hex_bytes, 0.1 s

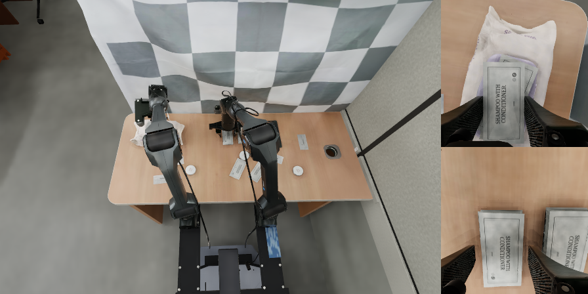R 34 917 540, 0 100 -2, 100 0 5, 59. L -279 843 539, -24 97 -2, -18 -2 98, 46. Camera 940, 0 89 46, 100 0 0

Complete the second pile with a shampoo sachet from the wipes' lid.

80D7FC80080180B81C6268008008008008008009A3
